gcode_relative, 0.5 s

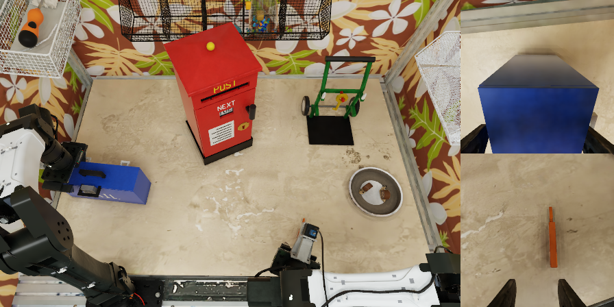R 106 -140 78, 61 -15 -78, -34 -94 -9, 41. L 302 463 115, 1 8 -100, 99 -11 0, 92. Camera -5 10 855, 45 2 -89, 1 -100 -2

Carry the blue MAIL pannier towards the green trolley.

T1 G91 G1 X-0.1 Y-0.3 Z-0.1 A-0.2 B0.0 C-0.2 S40.3
T2 G91 G1 X0.0 Y0.0 Z0.0 A0.0 B0.0 C0.0 S92.2
